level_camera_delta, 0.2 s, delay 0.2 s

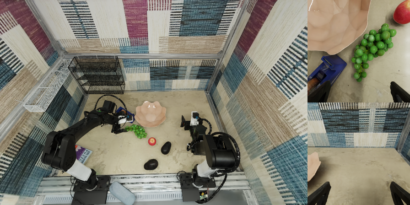R 237 761 495, -7 14 99, 100 3 6, 93. L -203 778 450, 51 83 24, 9 22 -97, 93. Camera 895, -1 77 64, 100 1 0

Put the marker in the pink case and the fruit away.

L505500491496508505500
